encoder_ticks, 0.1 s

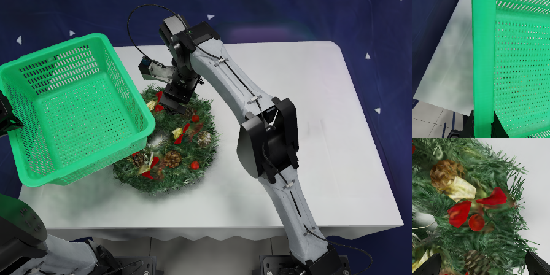R joints 32 143 142 -75 -12 -38, 434 83 105, 8 29 -95, 95 -32 -2, 92. L joints 39 94 99 -84 15 6, 277 399 239, 30 -9 -95, 49 -84 23, 15. Camera -4 3 747, 44 0 -90, 0 -100 0
2412,3680,3659,1196,1911,1618,92,2493,3117,3169,1093,2218,2113,15

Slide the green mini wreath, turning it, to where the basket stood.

2417,3701,3694,1189,1901,1601,92,2496,3110,3176,1093,2238,2112,0
